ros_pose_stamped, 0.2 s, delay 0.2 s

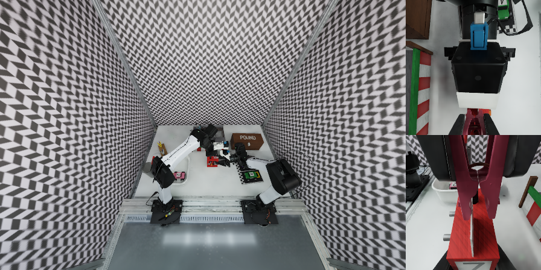R 269 -35 134, 0 96 -27, 100 0 -1, 34. L 273 -23 226, 2 -50 -86, -100 -1 -1, 18. Camera -112 59 896, 63 1 -77, 0 -100 -1
right_pose: {position: {x: 0.2692, y: -0.0350, z: 0.1344}, orientation: {x: -0.565, y: -0.561, z: -0.426, w: 0.430}}
right_gripper: {position: 0.0339}
left_pose: {position: {x: 0.2733, y: -0.0228, z: 0.2259}, orientation: {x: 0.686, y: -0.680, z: 0.190, w: 0.178}}
left_gripper: {position: 0.0184}

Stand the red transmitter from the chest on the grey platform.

right_pose: {position: {x: 0.2695, y: -0.0350, z: 0.1342}, orientation: {x: -0.565, y: -0.561, z: -0.427, w: 0.429}}
right_gripper: {position: 0.0000}
left_pose: {position: {x: 0.2691, y: -0.0216, z: 0.2208}, orientation: {x: 0.684, y: -0.680, z: 0.187, w: 0.186}}
left_gripper: {position: 0.0126}
